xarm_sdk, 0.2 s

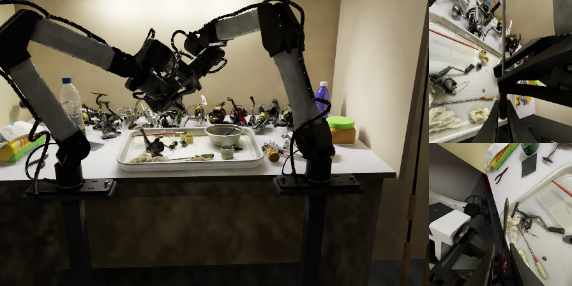R 262 72 196, -34 73 -59, 66 -27 -71, 24. L 220 50 174, 71 -44 -56, 10 -72 68, 14. Camera -938 -5 470, 94 -4 -34, -5 -100 0
right.set_servo_cartesian([261.8, 72.3, 196.1, -130.0, -22.9, 42.7])
right.set_gripper_position(218)
left.set_servo_cartesian([219.5, 50.1, 174.3, 129.2, -27.9, 37.4])
left.set_gripper_position(123)

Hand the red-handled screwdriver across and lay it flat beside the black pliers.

right.set_servo_cartesian([266.7, 57.4, 205.6, -131.5, -23.7, 44.8])
right.set_gripper_position(223)
left.set_servo_cartesian([217.8, 77.7, 169.2, 133.6, -28.0, 34.4])
left.set_gripper_position(0)
